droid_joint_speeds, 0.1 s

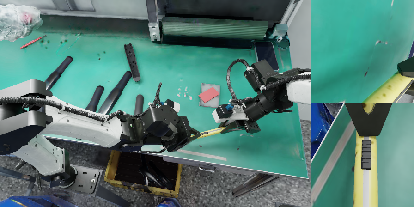R joints 31 103 62 -44 -43 -82, 214 -100 79, -30 62 -72, 90 43 -1, 14. L joints -65 96 38 23 0 -90, 182 -21 84, 35 -74 -57, 25 -51 82, 0. Camera -83 -2 717, 48 17 -86, 19 -98 -9

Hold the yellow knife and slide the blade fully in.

[0.00, 0.00, -0.01, 0.01, 0.00, 0.00, 1.00, 0.00, -0.01, 0.02, -0.04, 0.00, 0.00, 1.00]
